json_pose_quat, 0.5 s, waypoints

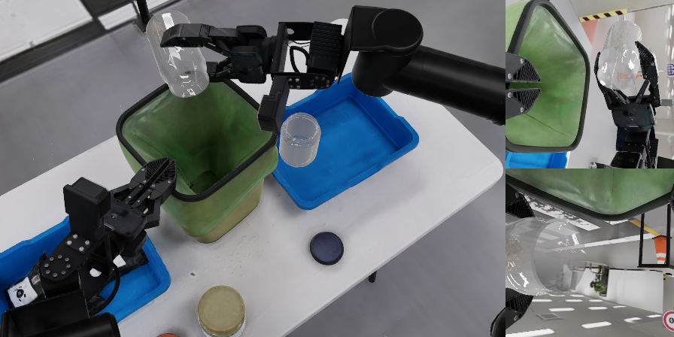R 686 33 357, 68 72 -17, 5 19 98, 71. L 550 132 279, 49 -82 -29, -86 -50 -2, 9. Camera 168 220 953, 40 -26 -88, -55 -83 0
{"right": {"position": [0.686, 0.033, 0.357], "rotation": [0.267, 0.249, 0.722, 0.588], "gripper": 0.071}, "left": {"position": [0.550, 0.132, 0.279], "rotation": [0.292, 0.694, -0.404, 0.520], "gripper": 0.009}}

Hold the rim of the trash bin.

{"right": {"position": [0.664, 0.057, 0.386], "rotation": [0.494, -0.024, 0.720, 0.486], "gripper": 0.030}, "left": {"position": [0.548, 0.133, 0.270], "rotation": [0.293, 0.700, -0.403, 0.511], "gripper": 0.008}}
